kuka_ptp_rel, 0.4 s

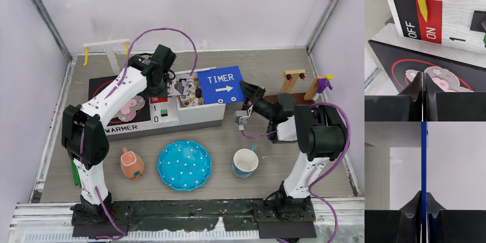R joints 0 104 30 72 -49 -91, 422 -197 155, 64 77 0, 0 0 100, 3. L joints -32 108 100 -62 -13 60, 391 145 170, 41 2 -91, -91 -1 -41, 0. Camera -193 7 938, 51 2 -86, -1 -100 -3

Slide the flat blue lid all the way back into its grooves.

R: PTP_REL {A1 1.33, A2 0.01, A3 -0.06, A4 0.11, A5 1.38, A6 0.02}
R: GRIP(0.0)
